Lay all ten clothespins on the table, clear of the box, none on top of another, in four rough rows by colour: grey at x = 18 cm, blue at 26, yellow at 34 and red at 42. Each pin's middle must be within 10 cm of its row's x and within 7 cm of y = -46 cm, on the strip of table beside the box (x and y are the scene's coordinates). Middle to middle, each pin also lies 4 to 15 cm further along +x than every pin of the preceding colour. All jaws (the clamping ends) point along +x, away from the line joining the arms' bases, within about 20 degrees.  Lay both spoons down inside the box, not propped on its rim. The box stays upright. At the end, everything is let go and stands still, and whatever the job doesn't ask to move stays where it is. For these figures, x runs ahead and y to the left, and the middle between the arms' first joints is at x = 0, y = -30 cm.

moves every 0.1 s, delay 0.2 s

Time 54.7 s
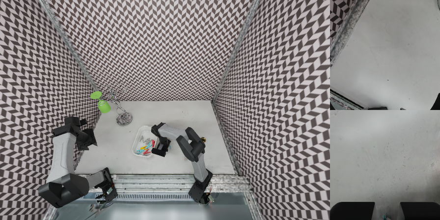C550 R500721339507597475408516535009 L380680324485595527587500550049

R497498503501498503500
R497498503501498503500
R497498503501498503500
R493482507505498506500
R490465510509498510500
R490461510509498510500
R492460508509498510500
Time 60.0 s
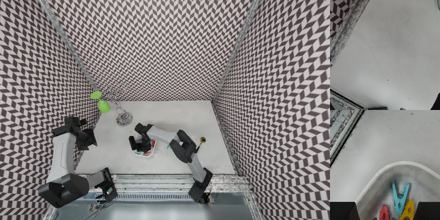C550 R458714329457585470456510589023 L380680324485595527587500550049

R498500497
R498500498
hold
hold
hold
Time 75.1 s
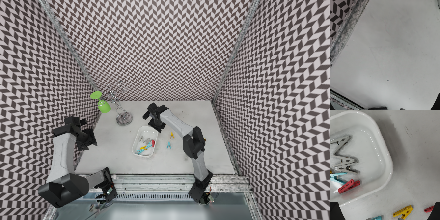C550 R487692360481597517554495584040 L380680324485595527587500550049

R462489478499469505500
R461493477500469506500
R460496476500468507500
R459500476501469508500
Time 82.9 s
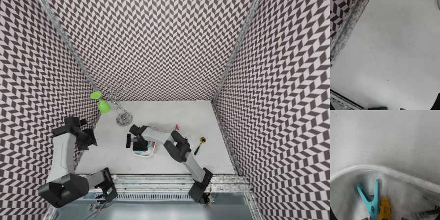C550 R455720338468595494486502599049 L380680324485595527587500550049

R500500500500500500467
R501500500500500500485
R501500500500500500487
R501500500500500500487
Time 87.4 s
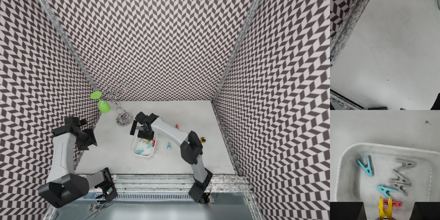C550 R469692343466594503511501599015 L380680324485595527587500550049

R531486520501530501490
R534496516500530500490
R536506513499530499490
R534511513499530499490
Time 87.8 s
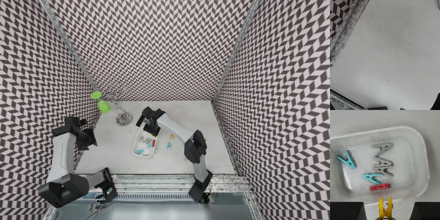C550 R480689348470595510538502592015 L380680324485595527587500550049

R533510514500530499490
R531506515501530500490
R530503516503530501490
R530502516504530501490
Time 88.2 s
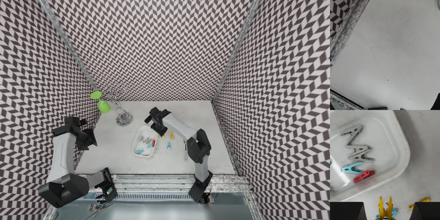C550 R491696351479597513563503578015 L380680324485595527587500550049

R531503516504530501490
R532504516504530502490
R533506517505530502490
R534506516506530502490
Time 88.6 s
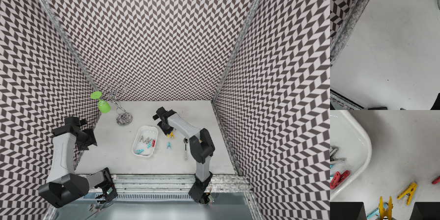C550 R500700355486597519582501557015 L380680324485595527587500550049

R534508516506530502490
R534510516506530502490
R531513516506527502490
R527515514506524502490
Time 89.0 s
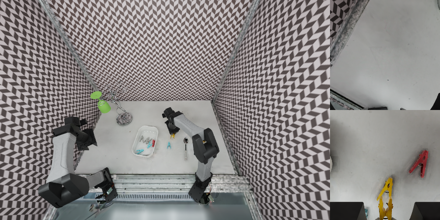C550 R511706359492597524595500530015 L380680324485595527587500550049

R517507509505517502490
R511507506504513501490
R507509506504510501490
R507511506503509501490
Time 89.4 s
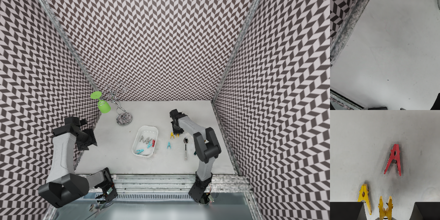C550 R519713362498596527600499510015 L380680324485595527587500550049

R508511505501508501490
R508510505501507501490
R506511505501506501490
R504513503501505500490
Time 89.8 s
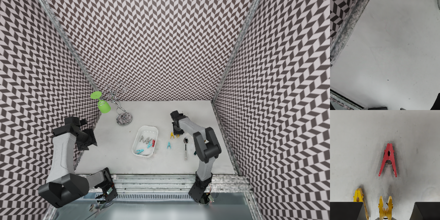C550 R520716362499596529600500503015 L380680324485595527587500550049

R503513502501504500490
R503512502500504500490
R500510501501502500490
R498509502
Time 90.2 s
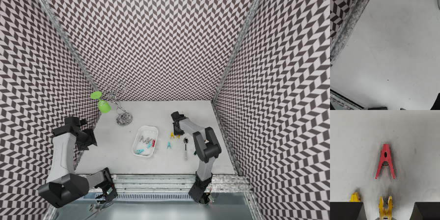C550 R521718363500595531600500501015 L380680324485595527587500550049

R499507501
R499505502
R499504502
R499504502
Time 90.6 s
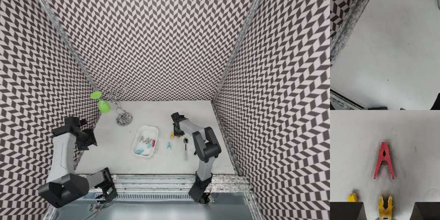C550 R521720362500595531600500500015 L380680324485595527587500550049

R499504502
R499504502
R499504501
R499503500
hold
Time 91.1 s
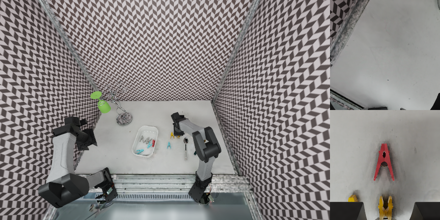C550 R521720363500595532600500499015 L380680324485595527587500550049

hold
hold
R499501500500499501522 L514507498496506501484
R500501500500499501522 L527514497492512502484
R500501499500499501519 L523514495492510501500
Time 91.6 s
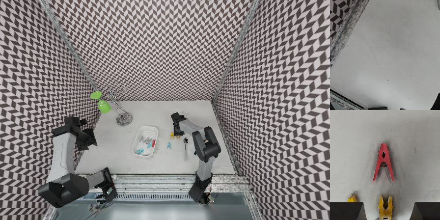C550 R521721363500595532600500498016 L380680324485595527587500549043

R498485503503499502500 L521512495493509502505
R496469508508499504500 L521509497493511502500
R495464510509500504500 L521508497494512502500
R496460509510500505500 L522509498493514502500
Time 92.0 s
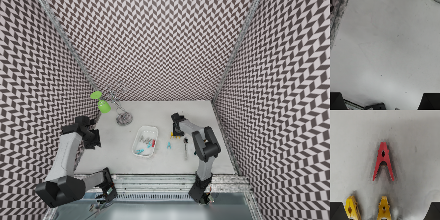C550 R521721363501595532600500498035 L388683324488596523593503536033

R496463508509499504500 L524510498492517502500
R504458502506499504500 L527508502493521502500
R512452496502500503500 L527503505495523502500
R509456501504500504500 L517501504496516502500
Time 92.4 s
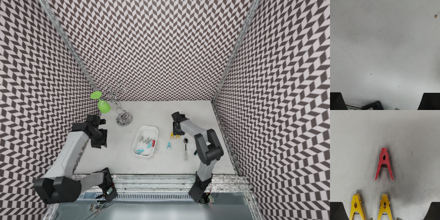C550 R521716363499594535600502498035 L397685325491597521598505517033

R514455508508500505500 L516500504497514500500
R523456503508500504500 L518500506498515498500
R529455498507501503500 L523500507499517497500
R533462492505501502513 L524500507499518497500
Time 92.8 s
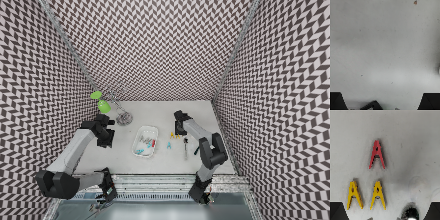C550 R525709359499595532600502497035 L403687326494598517600507500033

R534473486502501501513 L524500507499518497500
R534481482500501501505 L523500508499518497500
R536483480500501500500 L524502508499520497500
R537481479500501500500 L527503509499522496500
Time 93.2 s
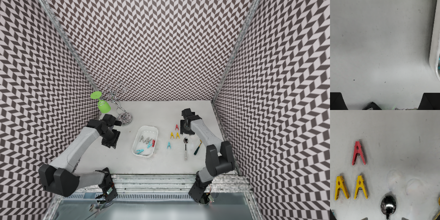C550 R536701356501594534600502493049 L409688326497599514598505482033

R528482486 L522501508500518497500
R528481486502500500500 L524502508500519496500
R531483483501500500500 L527503508500521496500
R536482481501501500500 L532505508499525495500
